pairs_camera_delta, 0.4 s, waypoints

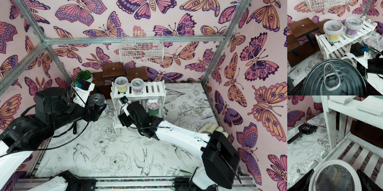R -107 93 703, -59 -16 79, 72 -54 43, 70. L -197 30 542, 44 -26 86, 87 38 -32, 74. Camera 802, -1 -64 -77

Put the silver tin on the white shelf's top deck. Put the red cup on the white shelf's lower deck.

R: position x=+0 y=+9 z=+13 rotation rx=-0.4 ry=+0.3 rz=+0.5 grip=+18 | L: position x=+0 y=+0 z=+0 rotation rx=+0.1 ry=-0.1 rz=-0.1 grip=-5
